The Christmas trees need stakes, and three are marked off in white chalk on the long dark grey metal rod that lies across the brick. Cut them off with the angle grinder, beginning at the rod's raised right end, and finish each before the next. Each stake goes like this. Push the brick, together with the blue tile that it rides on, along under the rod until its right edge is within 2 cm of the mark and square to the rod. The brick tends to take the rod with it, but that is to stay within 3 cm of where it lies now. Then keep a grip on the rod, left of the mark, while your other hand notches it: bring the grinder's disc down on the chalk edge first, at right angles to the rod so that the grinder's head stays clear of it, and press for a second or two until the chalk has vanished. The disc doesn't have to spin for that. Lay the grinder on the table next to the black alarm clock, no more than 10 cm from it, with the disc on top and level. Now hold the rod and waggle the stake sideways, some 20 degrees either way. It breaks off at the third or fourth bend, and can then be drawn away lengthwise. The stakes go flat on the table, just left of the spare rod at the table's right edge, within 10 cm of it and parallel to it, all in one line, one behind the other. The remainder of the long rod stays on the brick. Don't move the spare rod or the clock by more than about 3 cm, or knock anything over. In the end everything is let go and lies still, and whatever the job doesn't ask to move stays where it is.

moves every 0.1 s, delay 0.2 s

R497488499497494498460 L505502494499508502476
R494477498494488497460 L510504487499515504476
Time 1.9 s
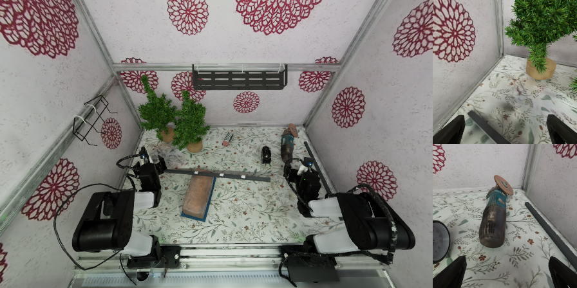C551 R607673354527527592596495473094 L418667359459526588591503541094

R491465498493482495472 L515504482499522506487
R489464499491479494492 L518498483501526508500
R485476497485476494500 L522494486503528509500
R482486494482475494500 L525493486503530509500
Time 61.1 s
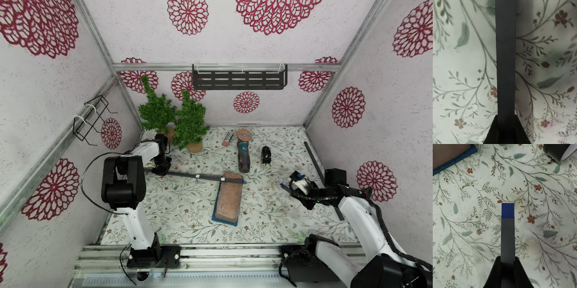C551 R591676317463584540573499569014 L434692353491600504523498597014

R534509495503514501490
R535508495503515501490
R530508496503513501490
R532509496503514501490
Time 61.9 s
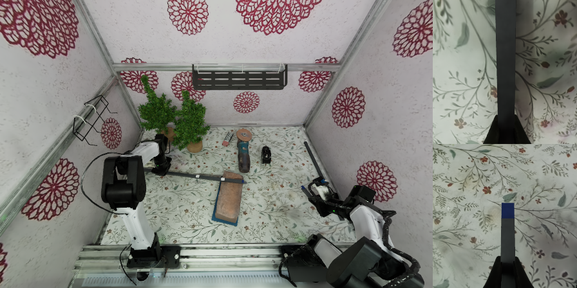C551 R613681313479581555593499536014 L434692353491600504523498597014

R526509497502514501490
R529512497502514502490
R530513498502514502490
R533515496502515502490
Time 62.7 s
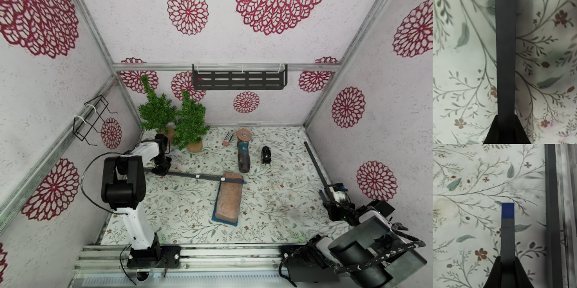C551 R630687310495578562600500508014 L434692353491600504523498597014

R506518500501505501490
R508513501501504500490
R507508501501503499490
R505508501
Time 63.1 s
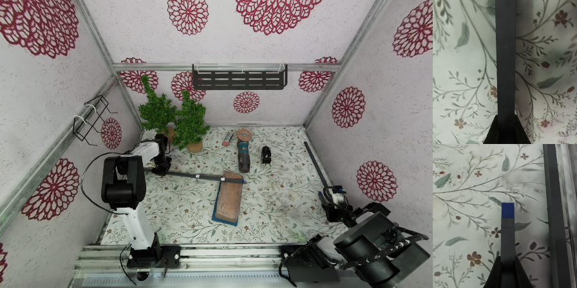C551 R631692310497578562600501504014 L434692353491600504523498597014

R503510500
R501512499
R501513499
R502510499
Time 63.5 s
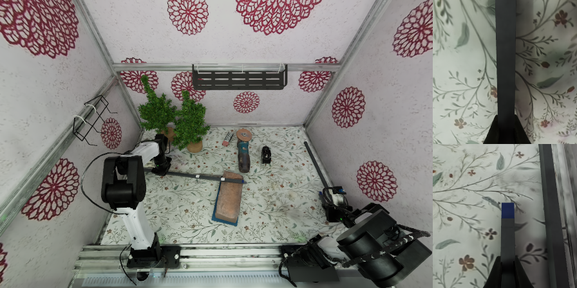C551 R632694310498577563600500503014 L434692353491600504523499597014

R502507500
R502504499
R501503499
R500504498
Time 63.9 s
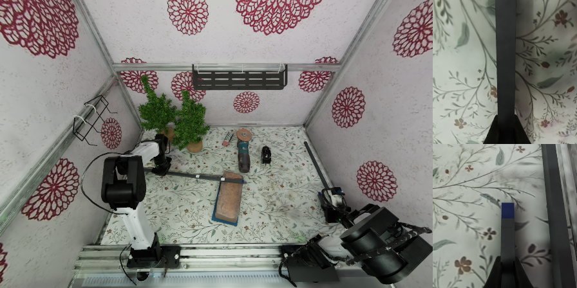C551 R633696311499577564600500503014 L434692353491600504523499597014

R500504498
R499504498
R499503499
hold
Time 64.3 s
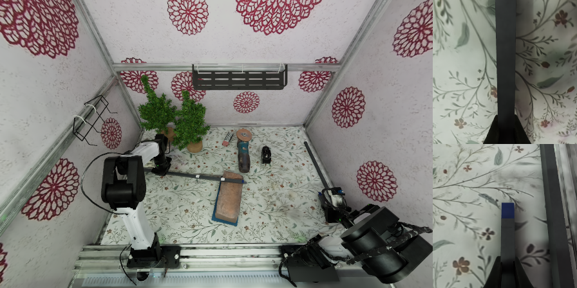C551 R633697310499577564600500502014 L434692353491600504523499597014

hold
hold
hold
R499501499499500501523
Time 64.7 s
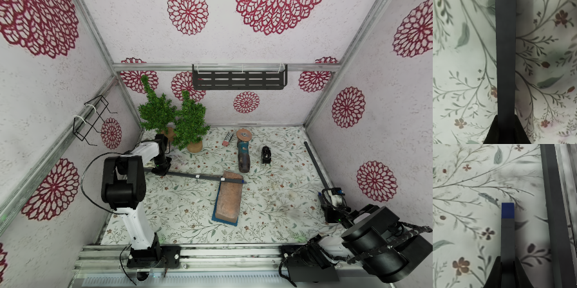C551 R633697310499577564600500502014 L434692353491600503523499597014

R499501499499500501523
R500501499499500501519
hold
hold
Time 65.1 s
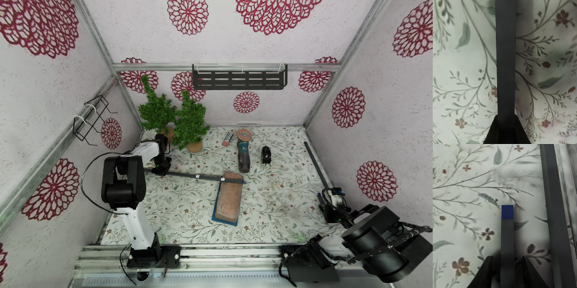C551 R633697311499577564600500502035 L434692353491600503523499597014

hold
R499486499
R499471499
R501461500
R487468501503494499534
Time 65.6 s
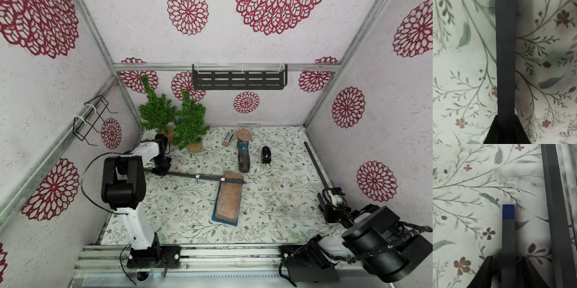C551 R632696310497578563600502502035 L434692353491600503523499597014

R468484500504488503534
R461496499503487505518
R454498501505483506500
R452496503507481505500
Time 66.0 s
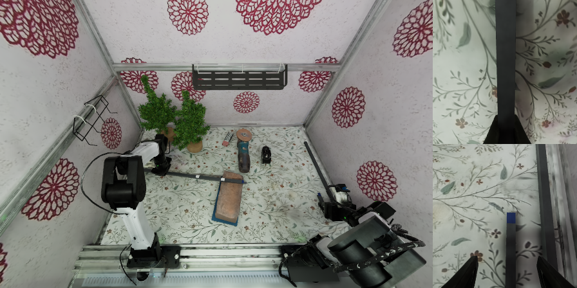C551 R630688310495577564600502505068 L434692353491600503523499597014

R459495503508483504500
R457495504509482504500
R454494504509480504500
R460494504509483504500
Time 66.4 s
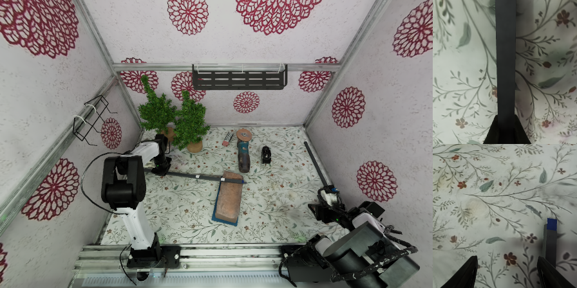C551 R618688310481575564598507521069 L434692353491600503523499597014

R459493503509483504500
R456494503509483505500
R458494503509483504500
R457494503509484505500
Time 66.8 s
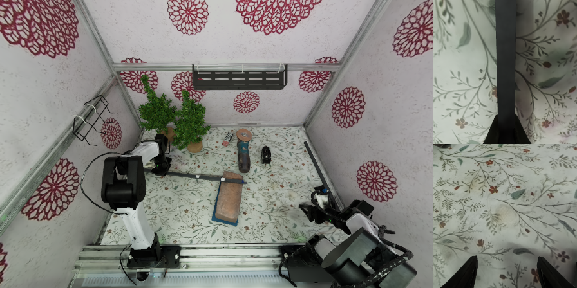C551 R606688311468570563592508537069 L434692353491600503523499597014

R457493503509484505500
R459493503508485505500
R459492504509486506500 L500499501
R458492506509486506500 L500497502500500498490
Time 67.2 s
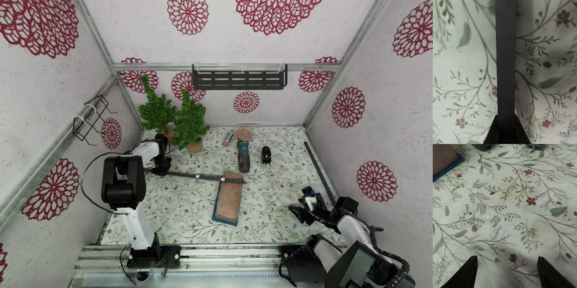C551 R592688310454566559583510555069 L434692353491600503523499597014

R461493506509487506500 L500497502
R461491507509487507500 L500496502499500496490
R461490509510487507500 L500495503499500495490
R463489509510488506500 L501494505500500495490
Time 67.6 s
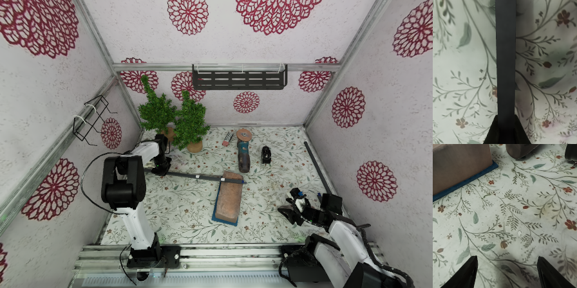C551 R579688310441562552572510569069 L434692352491600503523499597014

R462489510511487507500 L502493510502498494490
R461488512512487507500 L503492515504497493490
R467489512511489506500 L504493517505496492490
R465487512512488506500 L504492519505496492490
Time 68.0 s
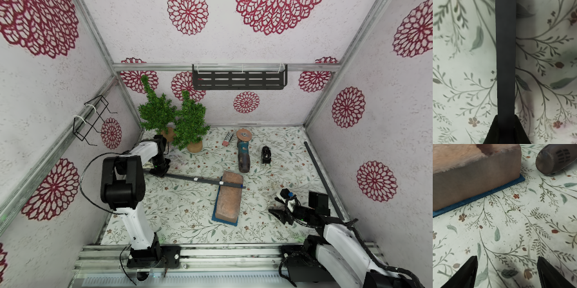C551 R567688310430556544559510580069 L432691349491600497526505596014

R463485514514487506500 L505492519505496491490
R466485513514488506500 L505493519506497492490
R465484515515490506500 L506494518506497492490
R465483516515491506500 L506495517506497493490
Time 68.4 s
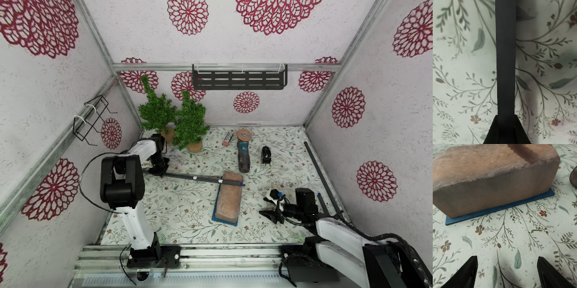C551 R555689309421552532544513589069 L432690350494600496526505596014

R463481516516491506500 L507495518506497493490
R467480518515493506500 L507496518506496493490
R474477520515496507500 L507496518507496493490
R478480519513497507500 L507497516506496494490
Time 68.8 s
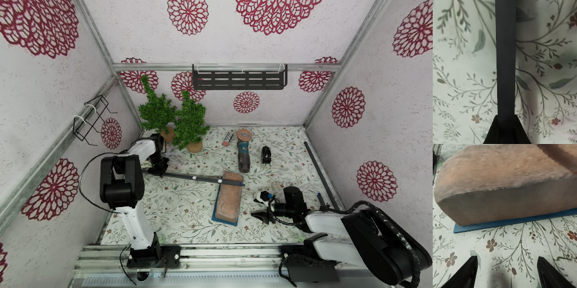C551 R545691308416549522532512594069 L431690350495600496526505596014

R481483516511498506500 L507498513505497496490
R482486513510497505500 L506499510504498497490
R483485512510497505500 L504500507503499498490
R485486512510498505500 L503501504
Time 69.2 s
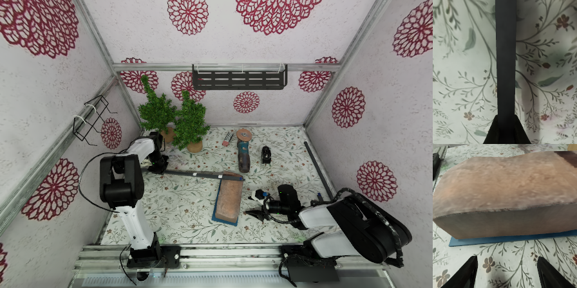C551 R540690310414546521527508596069 L432689353499600499524501597014

R486487511509498504500 L502501502
R486487511509498504500
R487487510509498504500
R490487509508499504500
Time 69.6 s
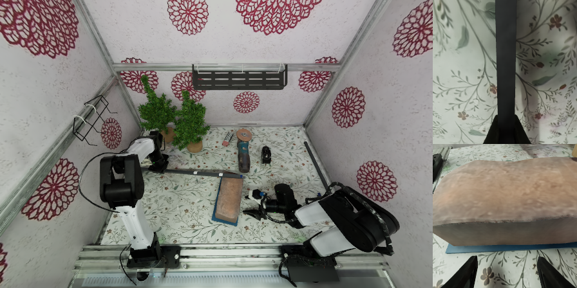C551 R537690311413545519525507597069 L433689354500600501522499597014

R493488508507499504500
R494487508507500504500
R494488508507500503500
R494487507507500503500
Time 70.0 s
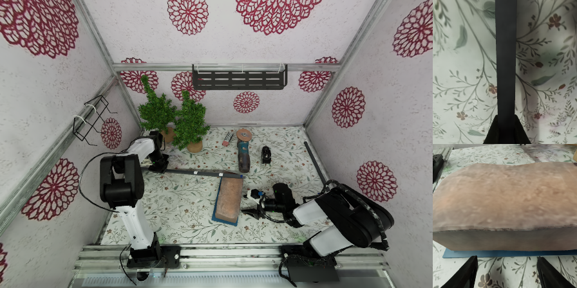C551 R535690312412544519523505597069 L433689354500600502522498597014

R495489506506500503500
R497491505504500502500
R498494503503500502500
R499497502
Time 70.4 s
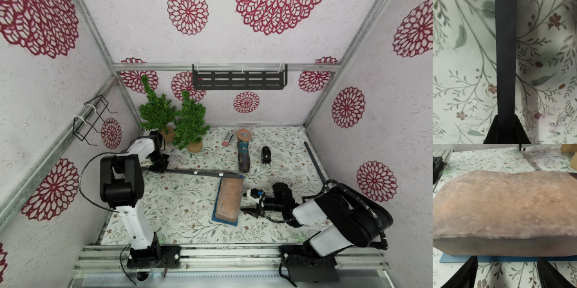C551 R534688313411541520523502597069 L433689354500600502522498597014

R500498501
hold
hold
R501502499
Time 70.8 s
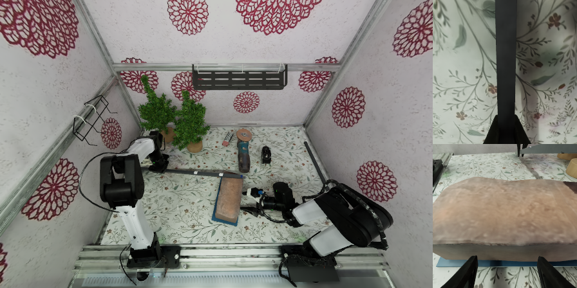C551 R533687314411539521523500597069 L433689354500600502522498597014

R501501499
hold
R501502499
R501502499
R500501499
R500501498
R496501499
R493501500
R492501501
R492501503
R493500505
R492500505
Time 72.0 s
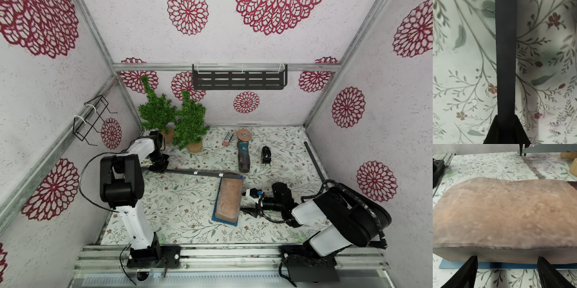C551 R532687313410540520522501598069 L433689354501600502523498597014

R491500506
R489500506
R488500506
R487500506
